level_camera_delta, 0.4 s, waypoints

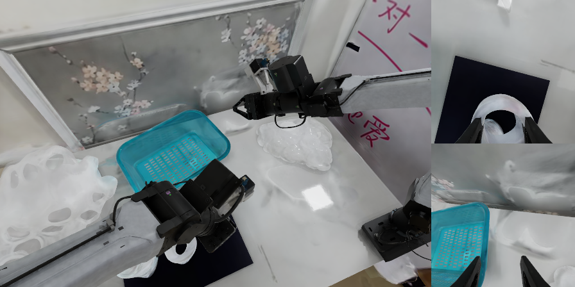R 76 505 488, -66 60 46, 74 37 57, 47. L 9 546 169, 30 93 22, 60 -1 -80, 43. Camera 655, 0 82 58, 100 0 0

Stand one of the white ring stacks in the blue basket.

R508506498499500497501 L501493503501500498495
